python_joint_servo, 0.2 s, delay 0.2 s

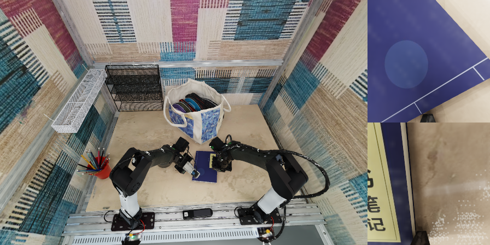R joints 33 95 55 -47 -3 46, 233 -143 13, 3 7 -100, -22 -97 -7, 0. L joints -39 105 58 -23 26 97, 250 11 14, -2 -54 -84, -64 66 -40, 0. Camera -133 66 869, 65 -2 -76, -4 -100 0
right.servo_j([0.575, 1.664, 0.966, -0.821, -0.052, 0.801])
right.gripper.move(0.000)
left.servo_j([-0.683, 1.830, 1.020, -0.405, 0.456, 1.696])
left.gripper.move(0.000)

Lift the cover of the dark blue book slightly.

right.servo_j([0.639, 1.658, 1.093, -0.938, -0.102, 0.856])
left.servo_j([-0.697, 1.849, 1.025, -0.383, 0.427, 1.669])
